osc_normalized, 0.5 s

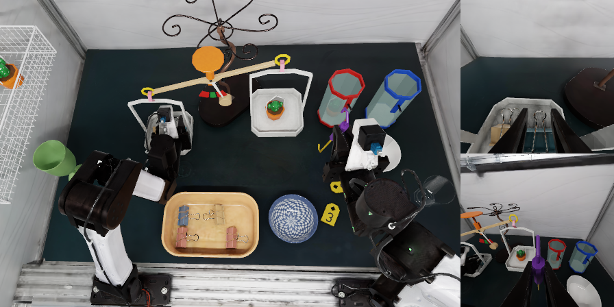R 288 -172 320, 99 11 -9, 11 -99 -1, 14. L 461 227 61, 97 4 -26, 4 -100 -1, 32. Camera 9 0 876, 39 7 -92, 2 -100 -7

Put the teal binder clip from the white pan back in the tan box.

[0.000, 0.000, 0.000, 0.000, 0.000, 0.000, 1.00, 0.005, -0.002, 0.000, 0.004, 0.000, 0.000, 0.29]
